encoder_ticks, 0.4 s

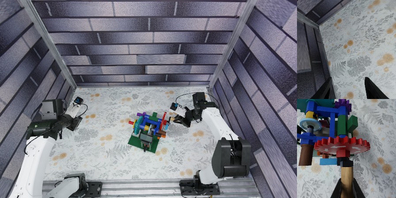R joints 0 87 68 -55 -37 -64, 318 -205 174, 22 60 -77, 93 -36 -1, 18. L joints 6 60 68 -55 0 35, 285 335 272, 67 7 -74, -35 -85 -39, 56. Camera -115 -36 903, 63 -1 -78, -2 -100 0
2052,3039,2825,1424,1629,1323,18,2118,2730,2819,1417,2049,2449,56

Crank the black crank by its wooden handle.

2082,2971,2725,1472,1633,1363,0,2118,2730,2819,1417,2049,2449,55
